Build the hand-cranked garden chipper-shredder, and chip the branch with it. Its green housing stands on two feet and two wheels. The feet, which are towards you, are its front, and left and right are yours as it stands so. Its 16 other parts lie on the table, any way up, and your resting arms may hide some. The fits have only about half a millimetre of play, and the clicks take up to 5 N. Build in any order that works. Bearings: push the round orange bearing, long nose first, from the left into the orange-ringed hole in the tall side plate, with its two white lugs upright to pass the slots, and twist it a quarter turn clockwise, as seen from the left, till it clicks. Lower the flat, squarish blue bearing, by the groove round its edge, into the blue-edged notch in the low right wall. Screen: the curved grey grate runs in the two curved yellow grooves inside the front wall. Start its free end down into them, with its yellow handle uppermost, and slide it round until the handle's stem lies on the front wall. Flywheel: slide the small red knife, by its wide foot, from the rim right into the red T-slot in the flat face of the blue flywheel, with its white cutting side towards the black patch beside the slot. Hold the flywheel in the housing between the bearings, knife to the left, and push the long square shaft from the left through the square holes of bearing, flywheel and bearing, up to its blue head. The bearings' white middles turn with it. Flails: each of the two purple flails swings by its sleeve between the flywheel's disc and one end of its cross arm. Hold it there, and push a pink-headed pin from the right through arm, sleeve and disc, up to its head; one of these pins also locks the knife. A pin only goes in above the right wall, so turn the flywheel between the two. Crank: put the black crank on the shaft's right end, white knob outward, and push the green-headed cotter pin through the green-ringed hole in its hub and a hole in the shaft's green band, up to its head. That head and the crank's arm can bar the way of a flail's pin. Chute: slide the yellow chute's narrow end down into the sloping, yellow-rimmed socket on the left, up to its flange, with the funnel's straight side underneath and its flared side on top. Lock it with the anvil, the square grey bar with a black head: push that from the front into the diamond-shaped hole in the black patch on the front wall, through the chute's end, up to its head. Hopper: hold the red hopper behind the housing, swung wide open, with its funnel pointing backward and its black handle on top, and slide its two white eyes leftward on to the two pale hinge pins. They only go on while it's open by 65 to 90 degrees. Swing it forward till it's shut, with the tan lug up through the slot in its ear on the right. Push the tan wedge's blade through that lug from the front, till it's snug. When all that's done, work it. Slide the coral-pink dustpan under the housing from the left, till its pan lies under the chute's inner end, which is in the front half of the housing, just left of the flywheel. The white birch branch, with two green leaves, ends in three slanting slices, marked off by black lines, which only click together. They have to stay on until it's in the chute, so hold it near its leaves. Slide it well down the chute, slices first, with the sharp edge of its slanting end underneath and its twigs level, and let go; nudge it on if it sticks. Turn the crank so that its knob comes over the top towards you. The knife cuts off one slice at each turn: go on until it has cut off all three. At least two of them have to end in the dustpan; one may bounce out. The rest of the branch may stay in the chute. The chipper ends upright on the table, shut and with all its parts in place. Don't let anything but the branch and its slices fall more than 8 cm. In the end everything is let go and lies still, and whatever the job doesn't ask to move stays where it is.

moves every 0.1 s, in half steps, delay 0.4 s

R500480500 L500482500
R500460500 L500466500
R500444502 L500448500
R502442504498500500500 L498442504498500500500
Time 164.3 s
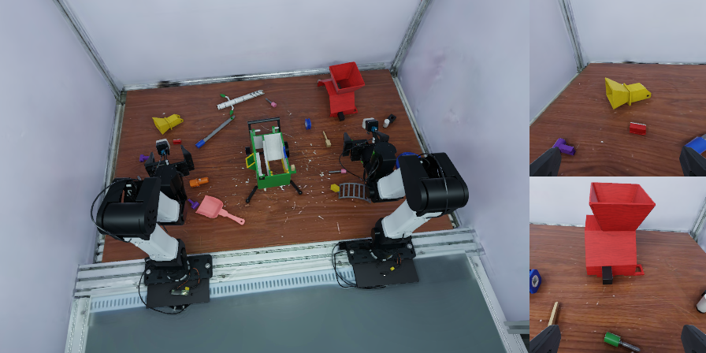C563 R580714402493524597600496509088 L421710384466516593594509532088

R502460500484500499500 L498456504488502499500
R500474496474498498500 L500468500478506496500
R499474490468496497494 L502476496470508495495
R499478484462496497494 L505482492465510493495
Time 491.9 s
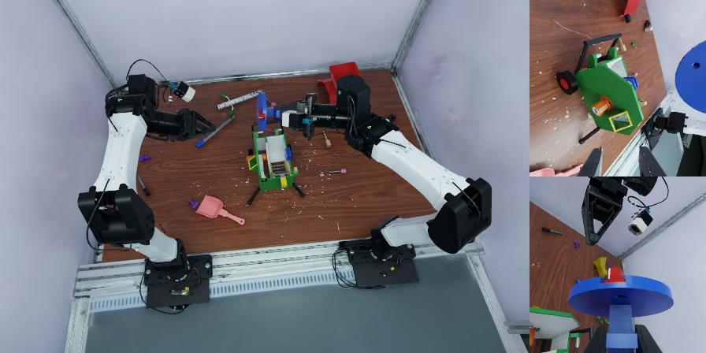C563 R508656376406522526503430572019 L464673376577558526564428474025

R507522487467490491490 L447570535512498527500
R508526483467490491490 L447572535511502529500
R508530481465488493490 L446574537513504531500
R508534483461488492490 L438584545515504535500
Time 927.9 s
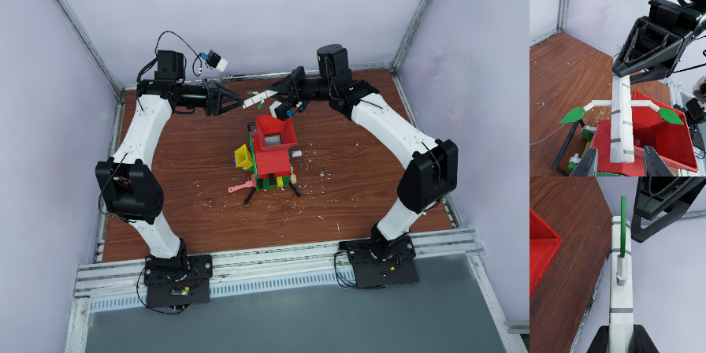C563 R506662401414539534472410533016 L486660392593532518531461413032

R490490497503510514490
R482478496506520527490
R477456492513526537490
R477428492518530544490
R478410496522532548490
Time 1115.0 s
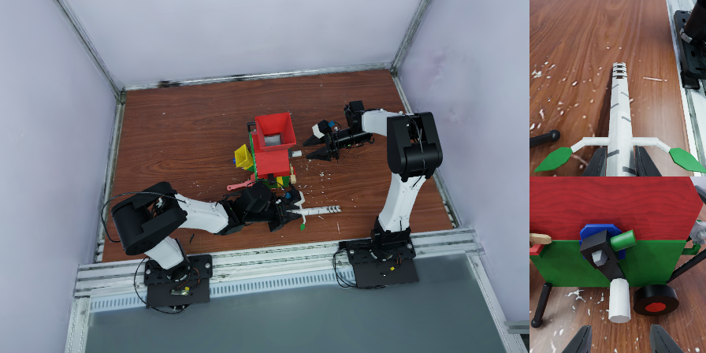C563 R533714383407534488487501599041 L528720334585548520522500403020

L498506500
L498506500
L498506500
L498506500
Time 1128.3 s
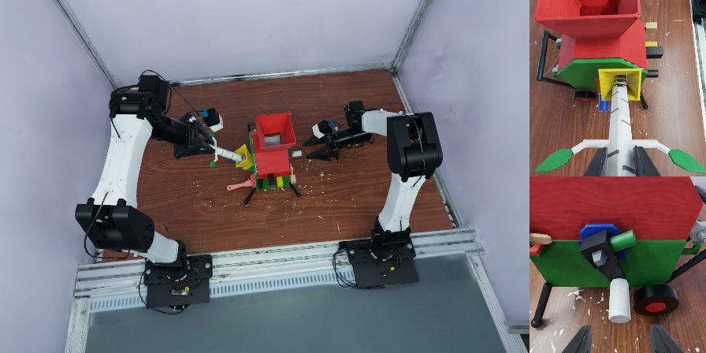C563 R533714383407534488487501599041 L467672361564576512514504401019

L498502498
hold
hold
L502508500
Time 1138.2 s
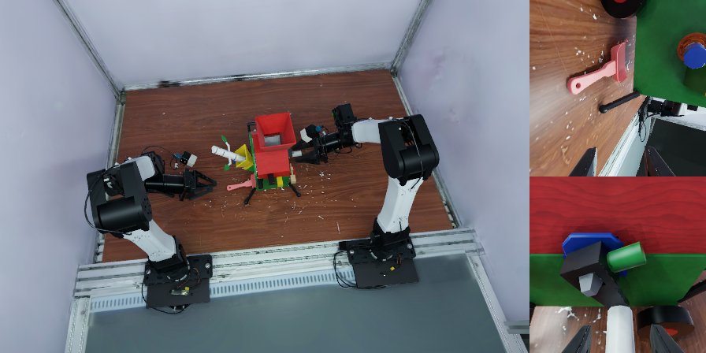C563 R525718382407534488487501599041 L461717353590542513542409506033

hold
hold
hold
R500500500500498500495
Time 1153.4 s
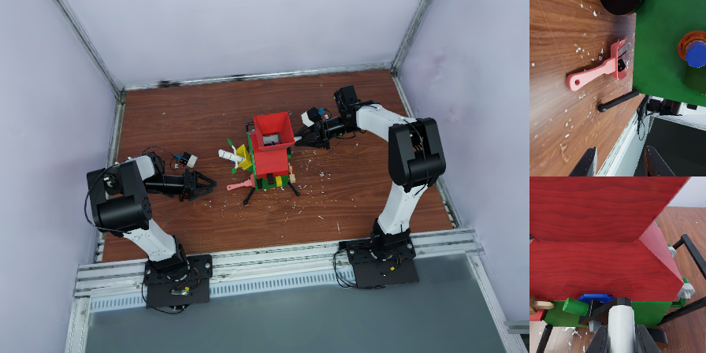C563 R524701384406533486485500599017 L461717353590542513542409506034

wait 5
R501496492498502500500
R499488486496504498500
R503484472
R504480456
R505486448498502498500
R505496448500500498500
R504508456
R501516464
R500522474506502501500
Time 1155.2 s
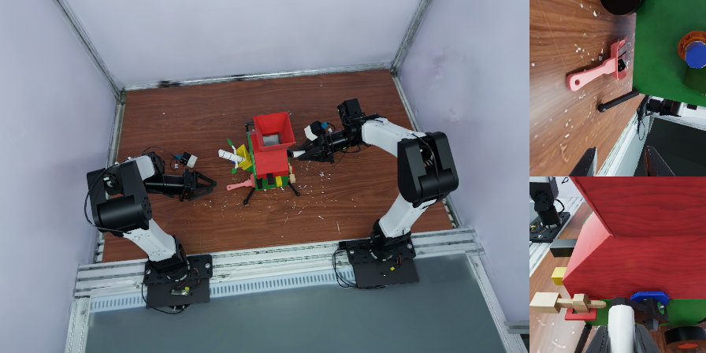C563 R526705369408535484485507599017 L461717353590542513542409506034

R498510502506502505500
R499512506501502506500
R501514508497502506500
R499516510495502506500
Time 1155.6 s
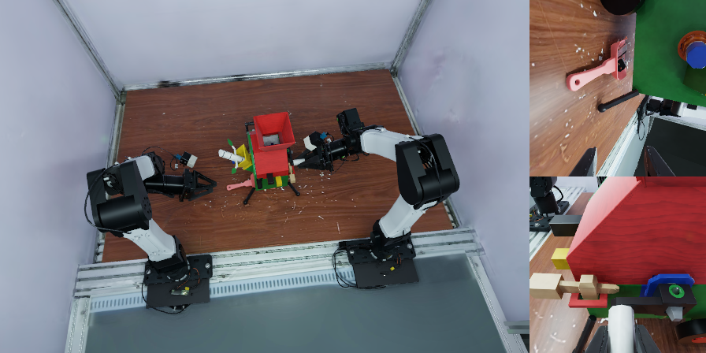C563 R526710368408536487486500599017 L461717353590542513542409506034

R499516512495502506500
R499514514495502506500
R499514516495502506500
R498512520493502505500
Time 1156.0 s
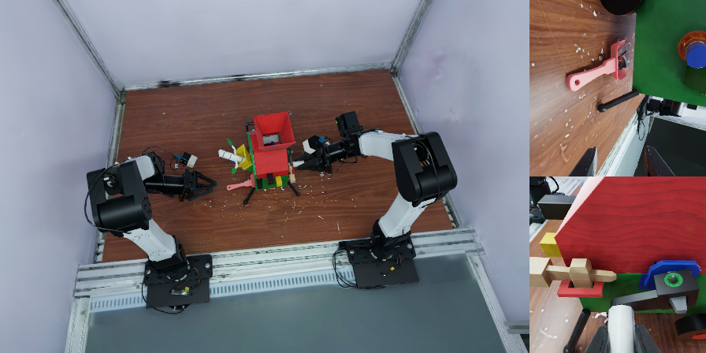C563 R526714369408536487486498599017 L461717353590542513542409506034

R498512524493502505500
R498510526494502503500
R498504520
R500500518
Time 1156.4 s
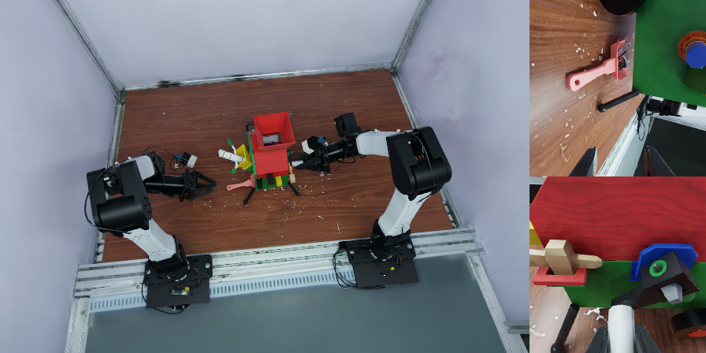C563 R525717371407536488486498599017 L461717353590542513542409506034

R500498518
R500498524
R499498528
R497498530
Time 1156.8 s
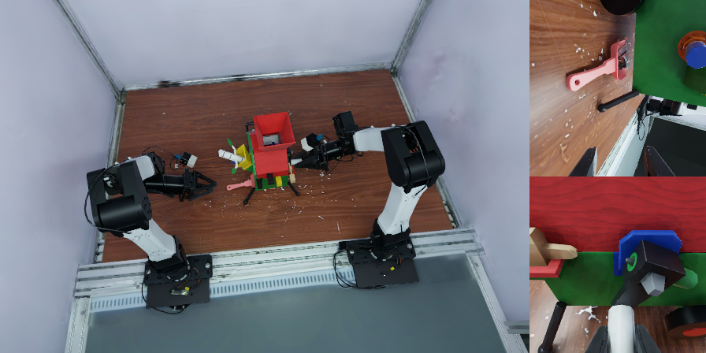C563 R525718374407534487486500599017 L461717353590542513542409506034

R500496526
R500496520506502503500
R500496518506502503500
R500494518506502503500
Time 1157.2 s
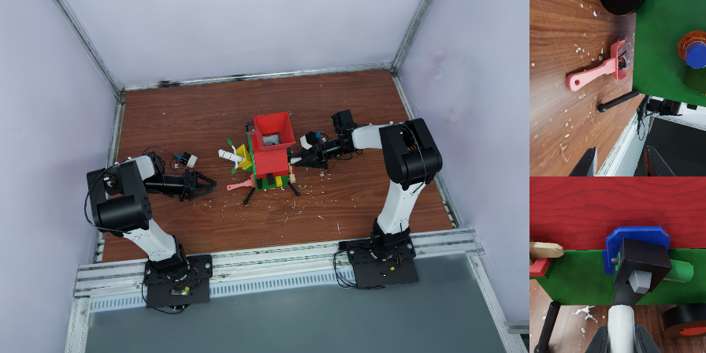C563 R525719376407534486486503599017 L461717353590542513542409506034

R500496518506502503500
R500496518506502503500
R501494516506502503500
R501494514506502503500
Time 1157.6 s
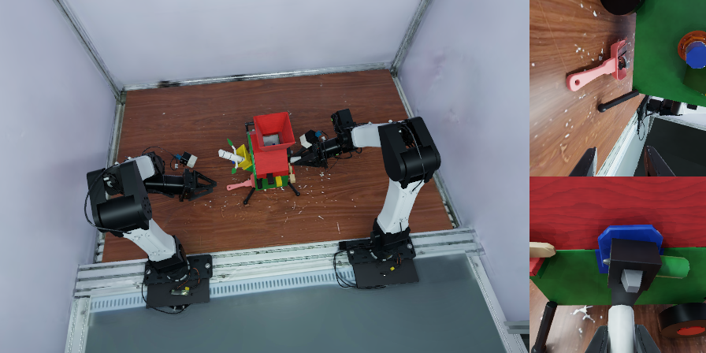C563 R524719376407534485486504599017 L461717353590542513542409506034

R501496512506502503500
R501496510
R501496508
R501496506
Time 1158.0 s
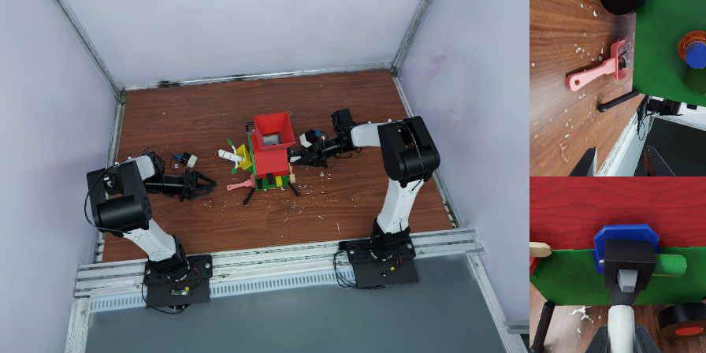C563 R524719377407534485486504599017 L461717353590542513542409506034

R502496504
R502496502
R502496502
hold
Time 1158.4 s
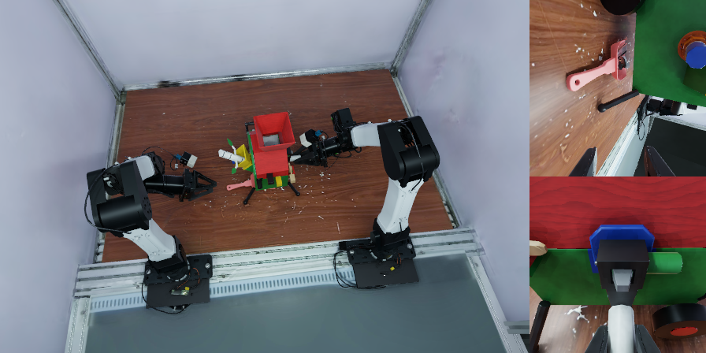C563 R524719378407533486486501599017 L461717353590542513542409506034

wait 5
R500498500500500500527
R500498500500500500527
R495494493500498502517
R482488482497492506500
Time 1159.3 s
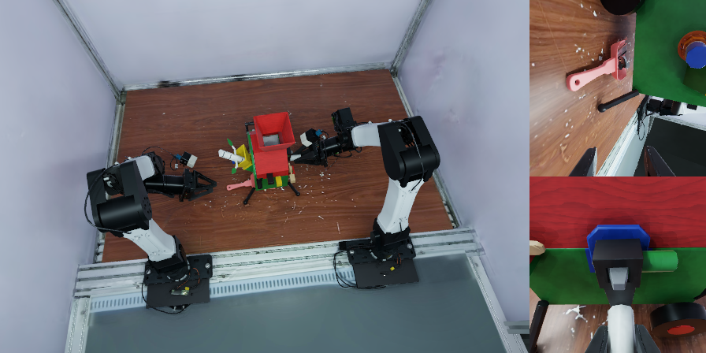C563 R524719378407533487486501599017 L461717353590542513542409506034

R483488484499492506500
R485488485499492506500
R489488489499494506500
R493488493501496506500
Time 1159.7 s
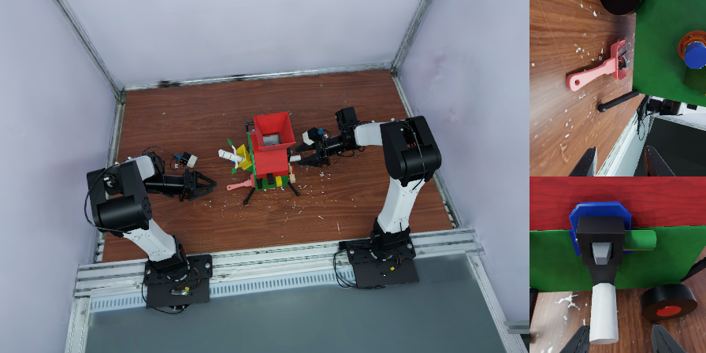C563 R527721381407537491491501600043 L461717353590542513542409506034

R496490498501498506500
R498492500
R498494500
R498496502
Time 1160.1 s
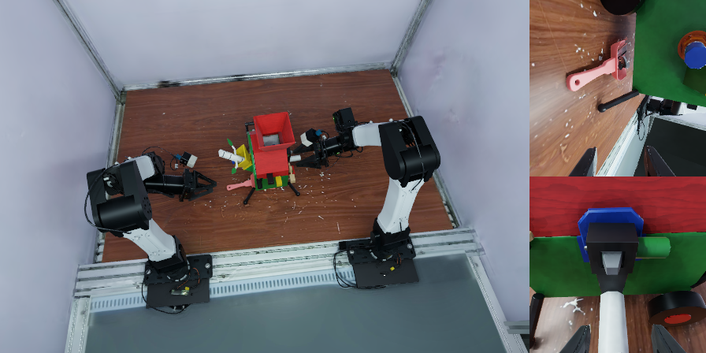C563 R526720379407536488488503599043 L461717353590542513542409506034

hold
hold
R514494501
R528490503
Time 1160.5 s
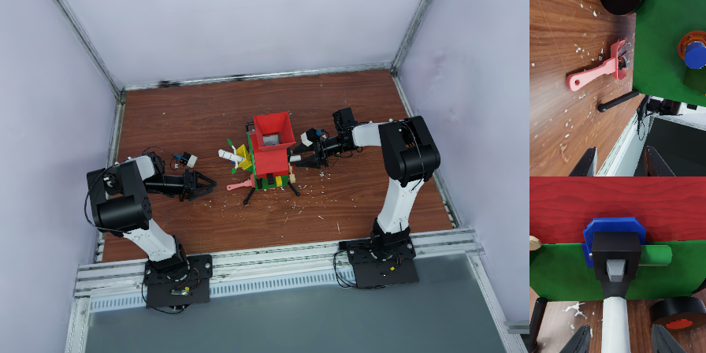C563 R525719379407534488488502599043 L461717353590542513542409506034

R548484504
R557476509
R552480505
R543486494
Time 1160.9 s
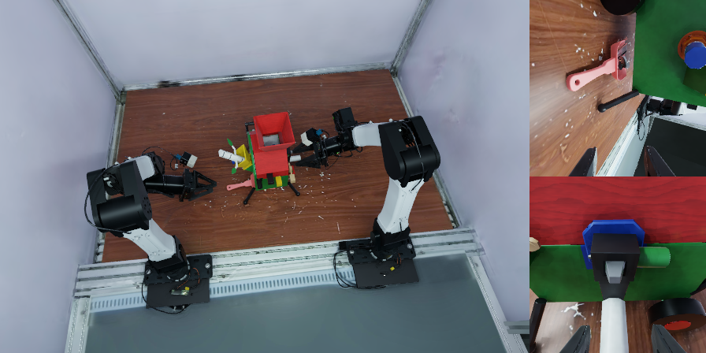C563 R526719378407534487487503599043 L461717353590542513542409506034

R535494487494496497500
R535496491494498497500
R531498495494498499500
R527504494492498499500
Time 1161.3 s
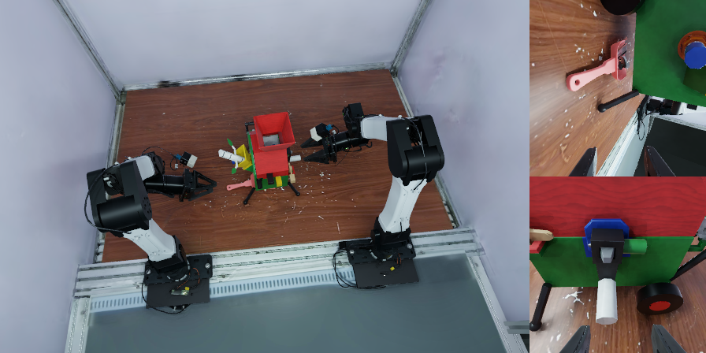C563 R533715381406534490489499599043 L461717353590542513542409506034

R523504494492498499500
R523504494492498499500
R524502496494500499500
R524502496492500499500
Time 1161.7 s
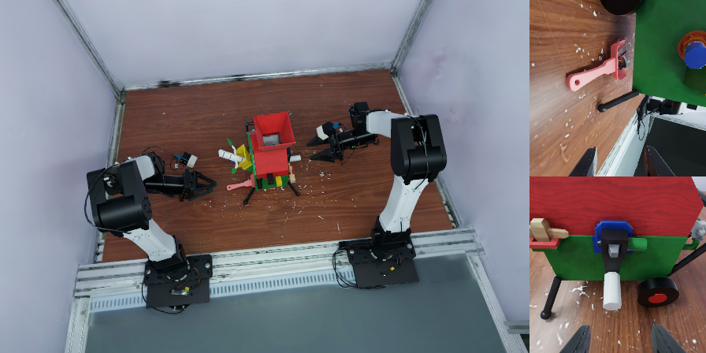C563 R537713381407534489488498599043 L461717353590542513542409506034

R518504496492500497500
R512506495492500497500
R509508495492500497500
R508510497492500497500
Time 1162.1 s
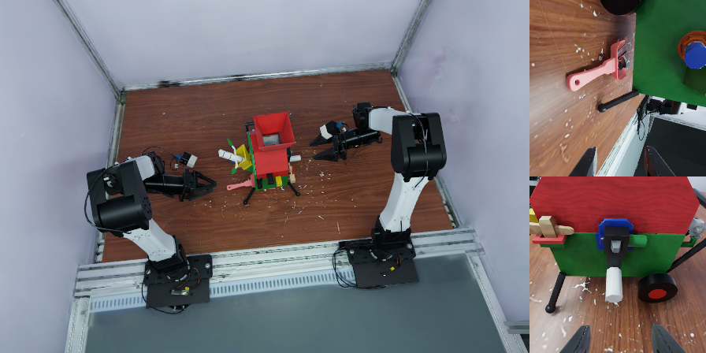C563 R539712381406534489487498599043 L461717353590542513542409506034

R508510497492500497500
R508510497492500497500
R508508497494500497500
R506506499
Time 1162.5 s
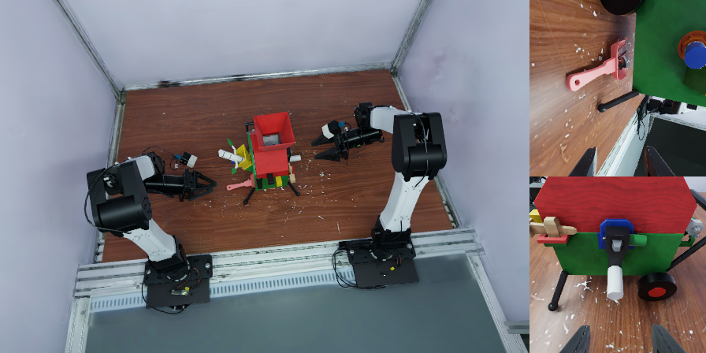C563 R540712381406533488487499599043 L461717353590542513542409506034

R504504498
R502504500
R502504500
R502504500
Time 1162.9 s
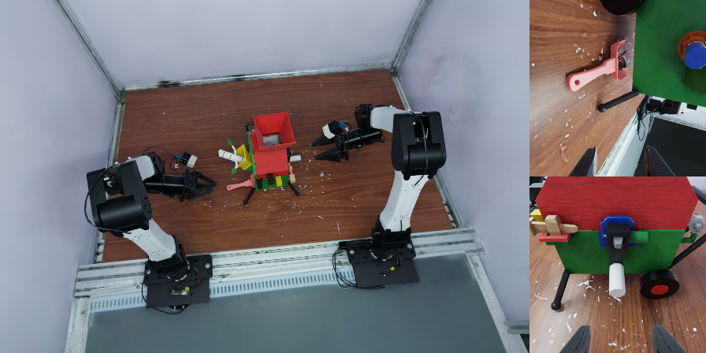C563 R541712381406533488487501599043 L461717353590542513542409506034

hold
hold
hold
hold
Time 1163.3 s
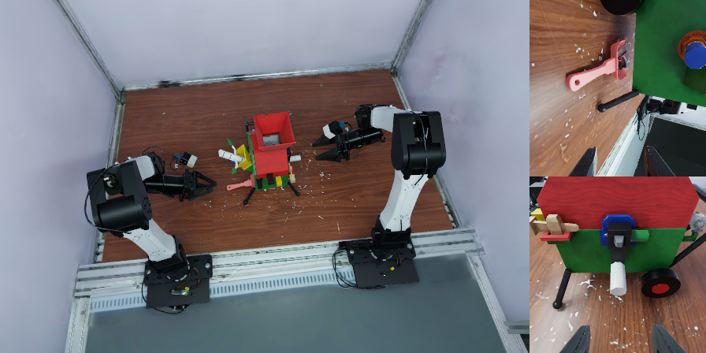C563 R541713381407534487487502599043 L461717353590542513542409506034

hold
hold
hold
hold
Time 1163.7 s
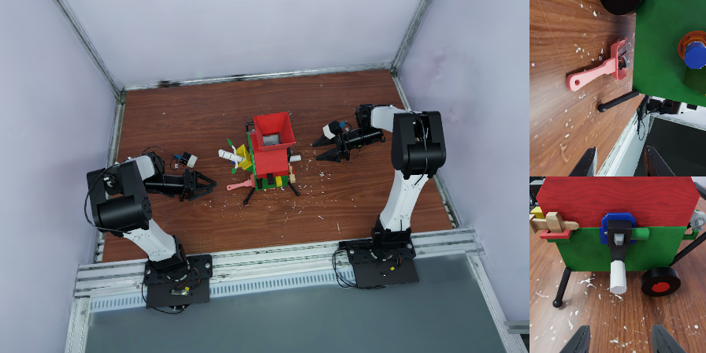C563 R541713381407534487487502599043 L461717353590542513542409506034

hold
hold
hold
hold
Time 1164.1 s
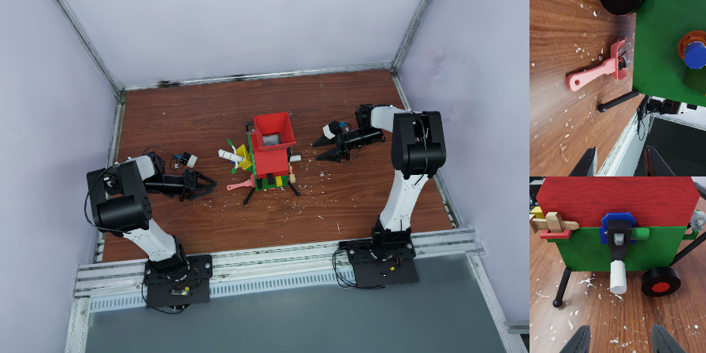C563 R541713381407534487487502599043 L461717353590542513542409506034

hold
hold
hold
hold
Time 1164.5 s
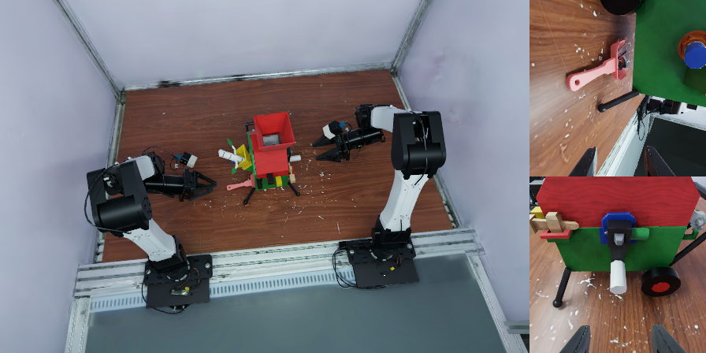C563 R541713381407534487487502599043 L461717353590542513542409506034

done
